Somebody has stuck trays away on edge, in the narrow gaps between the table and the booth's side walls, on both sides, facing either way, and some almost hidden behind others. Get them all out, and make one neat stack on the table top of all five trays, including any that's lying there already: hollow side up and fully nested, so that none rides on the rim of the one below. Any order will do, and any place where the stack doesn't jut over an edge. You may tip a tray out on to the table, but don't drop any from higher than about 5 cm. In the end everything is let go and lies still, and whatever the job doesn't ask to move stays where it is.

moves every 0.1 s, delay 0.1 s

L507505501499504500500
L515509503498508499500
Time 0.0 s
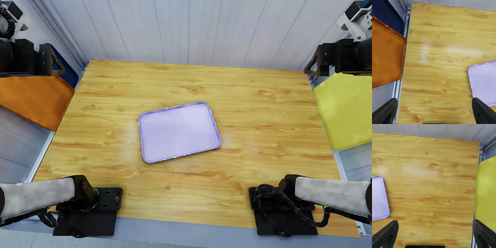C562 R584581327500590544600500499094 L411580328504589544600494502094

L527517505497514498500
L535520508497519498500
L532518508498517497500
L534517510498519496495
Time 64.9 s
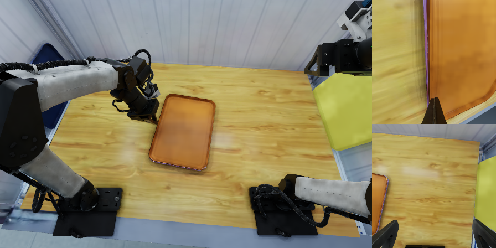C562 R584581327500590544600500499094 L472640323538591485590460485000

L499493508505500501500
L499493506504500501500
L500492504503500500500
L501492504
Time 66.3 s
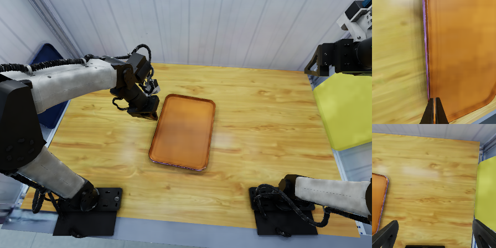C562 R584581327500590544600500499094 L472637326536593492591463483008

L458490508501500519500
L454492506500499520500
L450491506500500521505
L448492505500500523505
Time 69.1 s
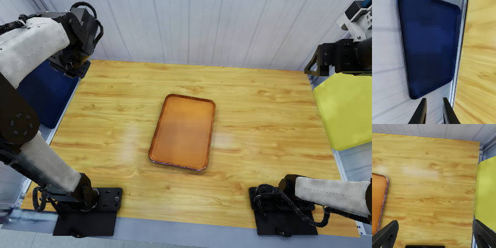C562 R584581327500590544600500499094 L394608355425564516565576496020

L456499514497498523500
L455504512496497520500
L458508511495496518500
L464511509495496515500
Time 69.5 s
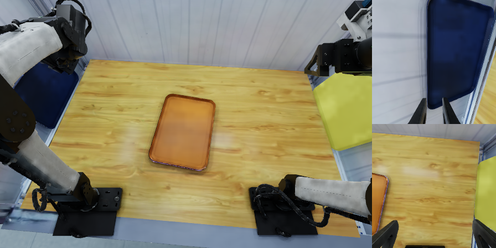C562 R584581327500590544600500499094 L381604359415549517550587499020

L467515506494495511500
L472518503494495508500
L474519501494495506500
L477519500494495505500
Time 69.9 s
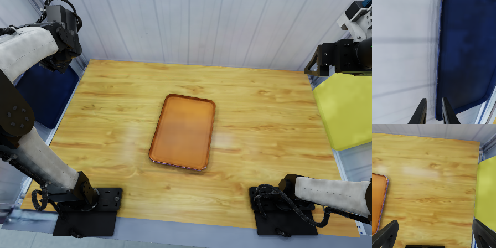C562 R584581327500590544600500499094 L374605361412544515545589499020

L480519500494495505500
L482519500494495504500
L483518500495495504500
L483516499495495504500
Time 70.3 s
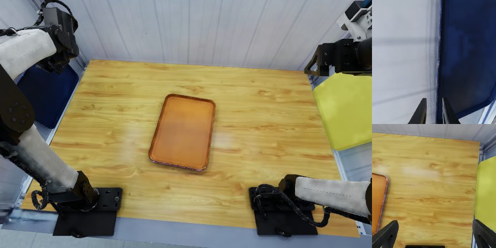C562 R584581327500590544600500499094 L371607362411544512544590498020

L483513500496495504500
L484512500497496504500
L487510501497496504500
L489510501497497504500
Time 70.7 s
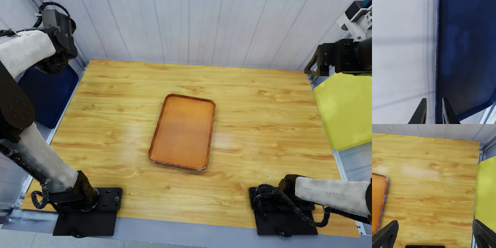C562 R584581327500590544600500499094 L368609361411544510544590498020

L490510500497497504500
L491510500497497504500
L491511500497496504500
L492511499497497503500
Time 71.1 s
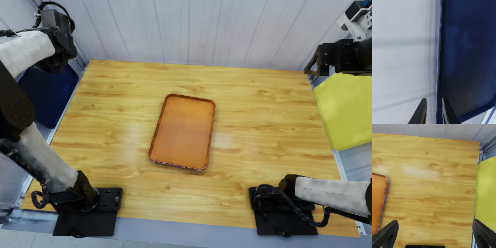C562 R584581327500590544600500499094 L367610362410543509542591497020

L495507499498498502500
L497500499
hold
hold
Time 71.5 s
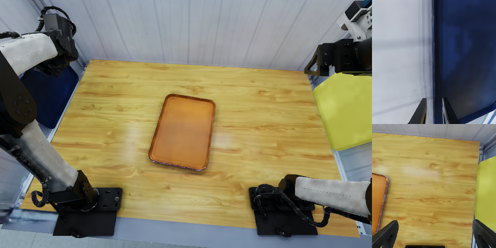C562 R584581327500590544600500499094 L366611362409541507541591497020

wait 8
L499502499
L498502499
L495503499
L493504501
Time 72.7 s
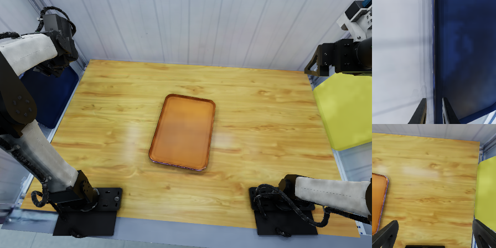C562 R584581327500590544600500499094 L365611362409541506540591496020

L495503502
L495503503
L495504504
L496505503
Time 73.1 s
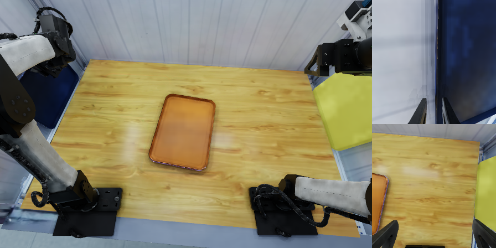C562 R584581327500590544600500499094 L363611361408540505540592497020

L496506503
L497506504
L499506504
L500505505
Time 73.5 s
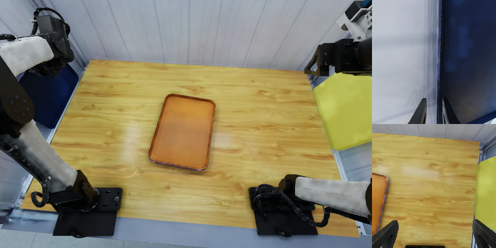C562 R584581327500590544600500499094 L361612361408539505539592497020

L501506504
L501506504
L501506504
L501506503
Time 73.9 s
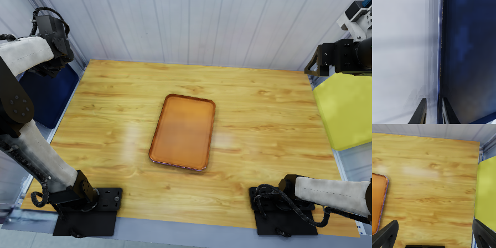C562 R584581327500590544600500499094 L361612362408540506540592497020

L501505502
L500504502
L500503501
L500502501
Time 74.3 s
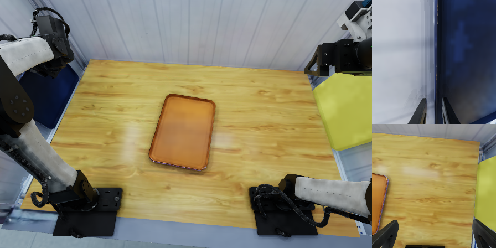C562 R584581327500590544600500499094 L361613362409541507541591497020

hold
hold
hold
hold
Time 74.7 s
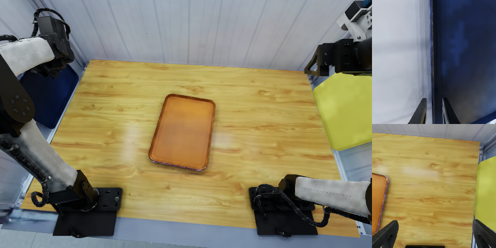C562 R584581327500590544600500499094 L361613362409541507541591496020

hold
L500499500500500500480
L500499500500500500480
L500499500500500500494
hold
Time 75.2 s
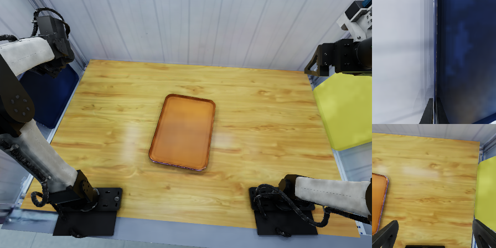C562 R584581327500590544600500499094 L361613362409540506540592497004

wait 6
L501491499
L502480499
L503460499
L504440499
L503431498502499503497
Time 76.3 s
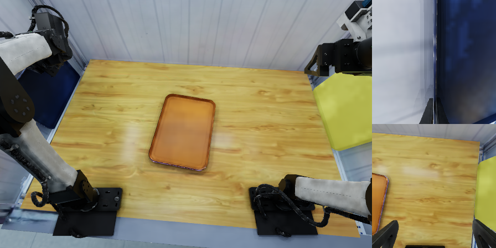C562 R584581327500590544600500499094 L362608363411544506544590493004

L503432496503498504497
L507449491502498501497
L512462488502498498497
L524478485503499491497
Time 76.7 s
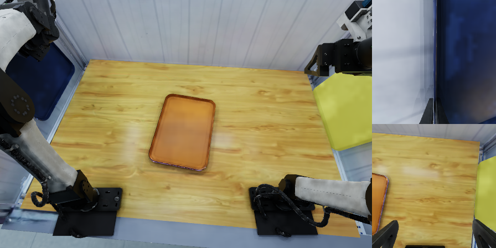C562 R584581327500590544600500499094 L362594363411546506545589494003

L536489484503501485497
L545496483504502480497
L549498481505502478497
L536493483505500484497
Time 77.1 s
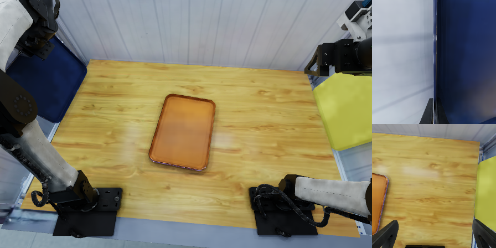C562 R584581327500590544600500499094 L373597360422563507562578491003

L535488481507500484497
L537484481509500483497
L531480484510500487497
L536481483509500485497
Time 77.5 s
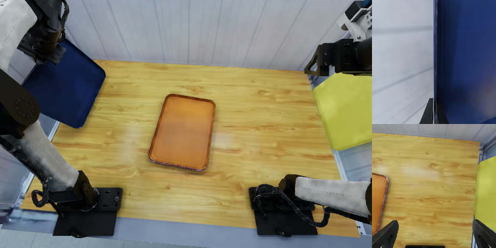C562 R584581327500590544600500499094 L384601356436576507576565491003

L539487482507501483497
L533488484506501485497
L536492483505501484497
L539495481504501482497
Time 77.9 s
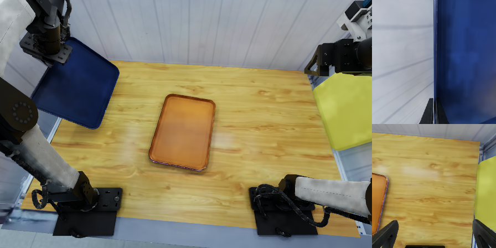C562 R584581327500590544600500499094 L393601354450586510585551492003

L535496481503501484497
L539498481502502483497
L542500481502502482497
L539499482502502484497
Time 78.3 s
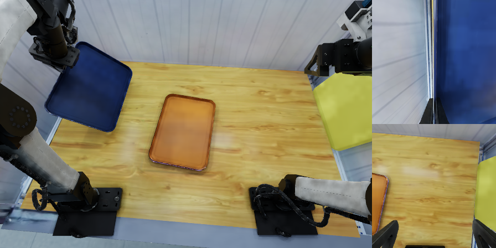C562 R584581327500590544600500499094 L403605350466594508593535490003

L541500481501503483497
L543501481501503481497
L540500482501503482497
L542501482501503481497
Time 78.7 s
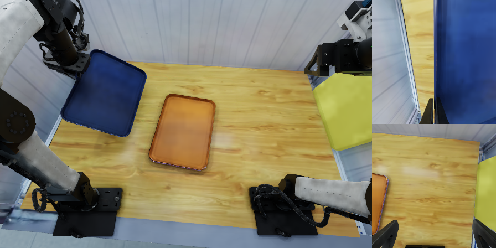C562 R584581327500590544600500499094 L414609345481598504597519487003

L545502483502503480497
L542501485502502481497
L545501488503503480497
L546501490504503479497
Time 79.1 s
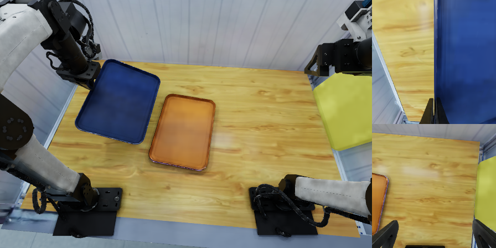C562 R584581327500590544600500499094 L424614340498600499599501485003

L543500491504502481497
L546501490504502482497
L548502490504502482497
L547502489504502482497
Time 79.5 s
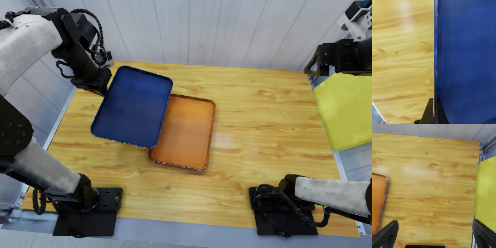C562 R584581327500590544600500499094 L435619336513599495598486483003

L548502490503502483497
L548502491503501485497
L550503491503501485497
L550505489502500486497
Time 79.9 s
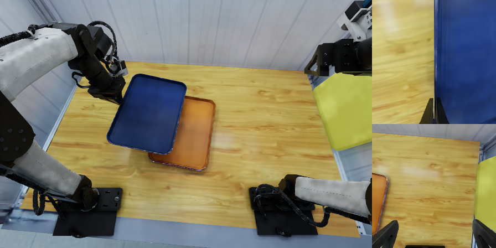C562 R584581327500590544600500499094 L447625332524597491595475482003

L550506490502499487497
L549505491502499488497
L538500495503499490497
L534501496503499491497
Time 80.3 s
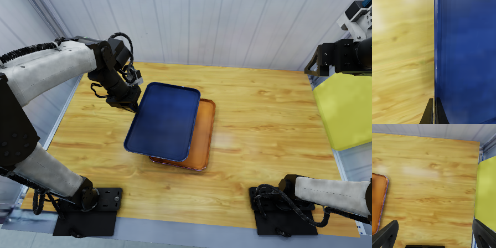C562 R584581327500590544600500499094 L459630328530595488593468482003

L531504496503498491497
L531506495502499492497
L527503496502500492497
L523502499502500493497
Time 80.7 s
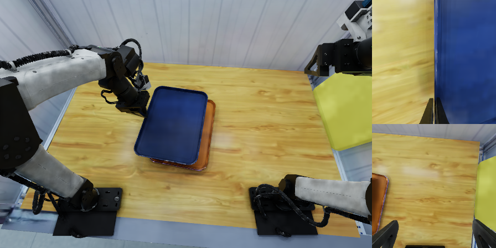C562 R584581327500590544600500499094 L465633325532594488593466484003

L519504499502500494497
L518505498501500495497
L517506497501501495497
L516505498501501495497
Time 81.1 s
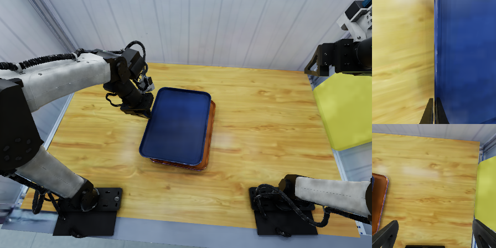C562 R584581327500590544600500499094 L467636325533594489592465484003

L515504498501501495497
L515504498501501495497
L515505497501501495497
L514503497501501495497
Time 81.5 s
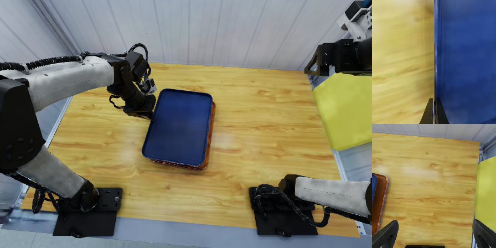C562 R584581327500590544600500499094 L469638325534594489592465484003

L512501498501501495497
L511498499501501495497
L511498499501501495497
L511498498501502496497
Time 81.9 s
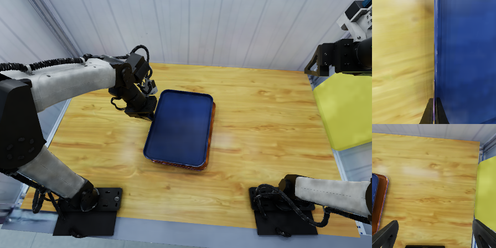C562 R584581327500590544600500499094 L469638325534594490592465485003

L510498498500502496497
L509498498500502496497
L506498499500501497497
L503499500
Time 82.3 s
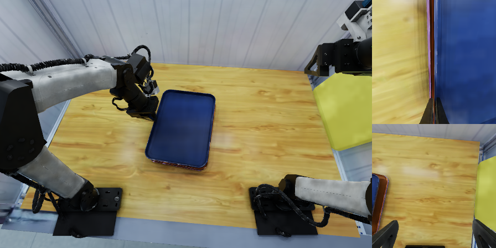C562 R584581327500590544600500499094 L471638325537592489591462484003

hold
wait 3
L500501500
L500503500
L501506501501500501497
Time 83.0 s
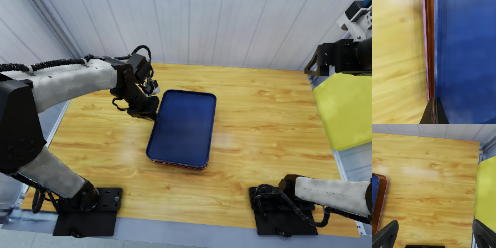C562 R584581327500590544600500499094 L472638325537592489591461483003

L502509501
L502508502500500502497
L501509503
L500509504
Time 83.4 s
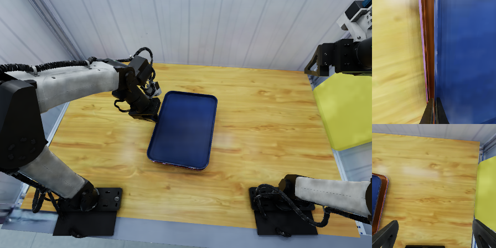C562 R584581327500590544600500499094 L473640324537592488591461483003

L499506505
L499506504502499502497
L498507503501499502497
L498507502
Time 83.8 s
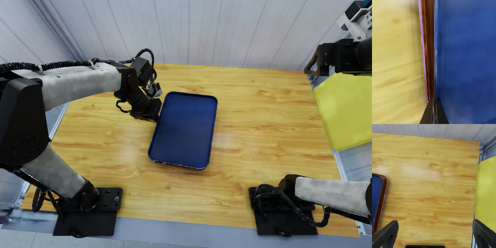C562 R584581327500590544600500499094 L473642324537592489590461482003

L497507503501499503497
L497505503501499503497
L497504502501499503497
L496504502501499503497
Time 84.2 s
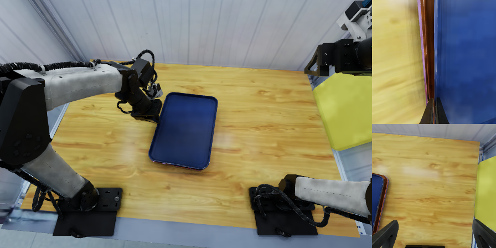C562 R584581327500590544600500499094 L474642324537592489590461482003

L496504502501499503497
L496503502
L497502502
L498501501
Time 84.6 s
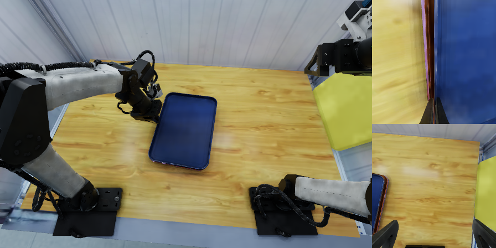C562 R584581327500590544600500499094 L473643325536593490591463483003

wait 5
L499500501
L498501501499500500497
L497501501
L496501501
L495501501
L494501502
L494501504
L493500506
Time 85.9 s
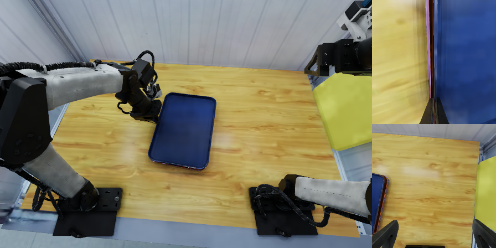C562 R584581327500590544600500499094 L472644325535593490592464483003

L494499507
L495499509
L495498510
L495498509
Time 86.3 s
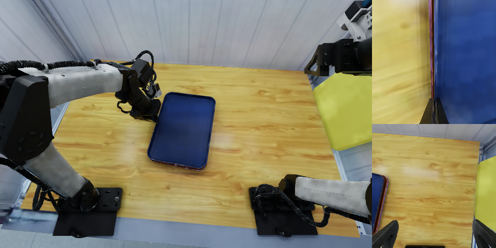C562 R584581327500590544600500499094 L472644326535593490591463482003

L494498508
L494499508499500501497
L494499508
L494499507
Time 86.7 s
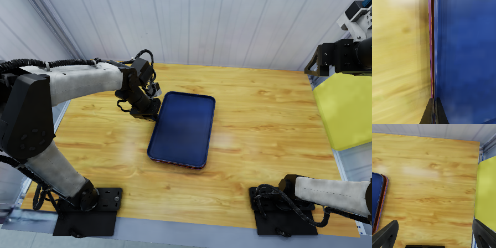C562 R584581327500590544600500499094 L472644327536593489591463482003

L494499506
L494499505
L494499505
L494499504
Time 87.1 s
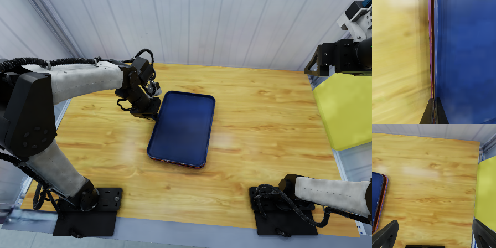C562 R584581327500590544600500499094 L471644328535593489591463481003

L495499502
L497499500
L499499499
L499499498
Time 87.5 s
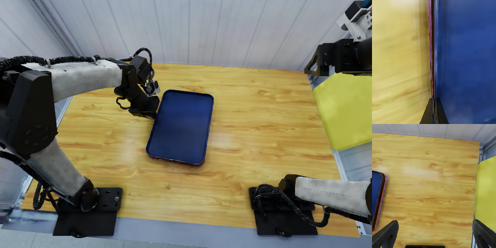C562 R584581327500590544600500499094 L470644329535593489591463482003

L500499498
L500499498
L500499498
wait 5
R509502502499501497500 L500499499500501500514
R519503503497502493500 L500499499500501500506
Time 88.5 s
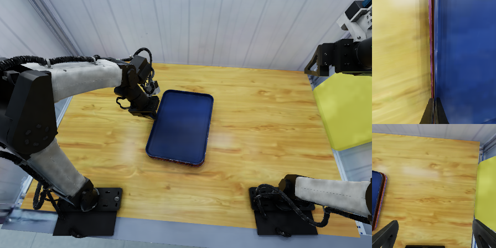C562 R584581327500590544600500499094 L470644329535593489592464482004

R533506506495503488495 L500499499500501500517
R544507508494504483495 L502499501501500499512
R544505508495503483500 L502499503502500499509
R547502508495503481495 L502499503502500499512
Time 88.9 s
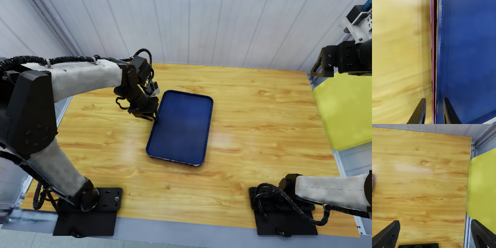C562 R592585328508592539600493496090 L470644328534593487592464483023

R550500510496503479495 L502499503502500499511
R548499511497502480500 L502499503502500499505
R550500511496503479500 L502498503
R552500512496503478500 L501497503
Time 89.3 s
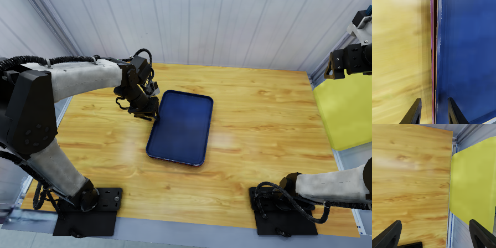C562 R605587330525592531597475494086 L470644328534593487592464483033

R549500512496503479500 L501496503
R551500512495503479492 L499491503
R553500511495504478492 L497486503
R551500510495504479500 L496483503
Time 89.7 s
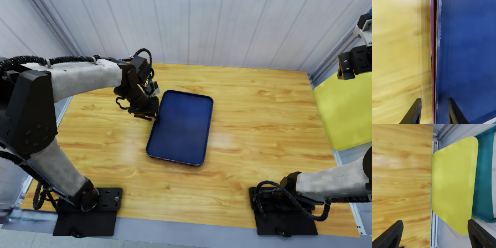C562 R618590332541588525591459494079 L470644329534593488592464483033

R547499509496504481500 L491476503
R542500508495503482500 L485470501502500499500
R531501505496503487500 L478462502504499497510
R521501503497502491500 L473458502505499496510
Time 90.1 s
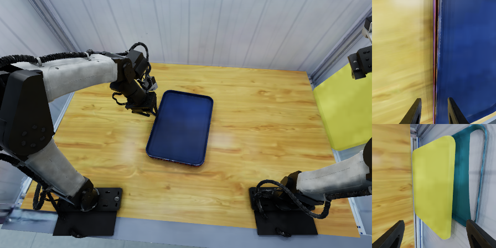C562 R629590334554582522584446494079 L467638331535593492592464483038

R514501501498502494500 L477464500504500496505
R511502500498501495500 L478465500503500495510
R510502500498501496500 L477466498503501494510
R509503500498502496500 L474462499504500493505
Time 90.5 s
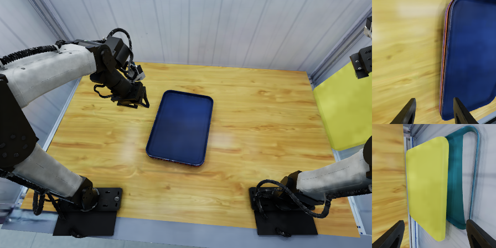C562 R630590335556580521583444494079 L459629334538593498591462485050

R507503500498502497500 L473458500506500492510
R505504500 L475457500506500492510
R503503500 L476458499506501491505
L478461499505501492510
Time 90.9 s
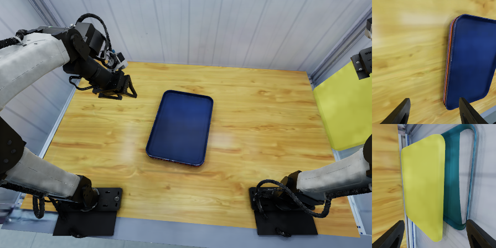C562 R632591335558579519581442494079 L447617338543590507590458486062

L481465497505501492510
L486468496504502493505
L490472494503502493500
L493475495503503494500
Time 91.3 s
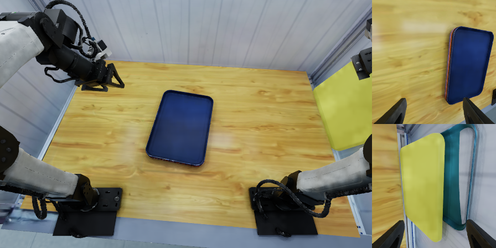C562 R632591335559579519581441494079 L440609340547588512588455486071

L497482494502503495500
L499485494502502495505
L499486494502502495505
L498485495502501495500
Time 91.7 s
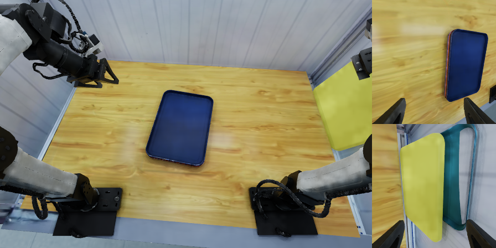C562 R632591335559579519581441494079 L438606340549586514587453485076

L498483497503501495500
L499483497503502496500
L499484497502502496500
L499486496502502496500
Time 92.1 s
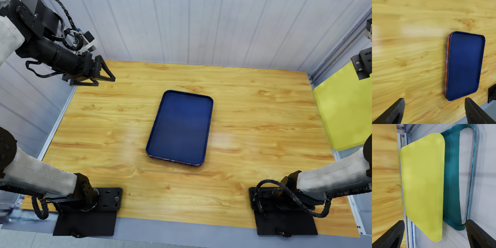C562 R632591335559579519581441494079 L436603340550585516586452485076

L501490496501501496500
L503493495500501496500
L504494495500502496500
L504494495500502496500
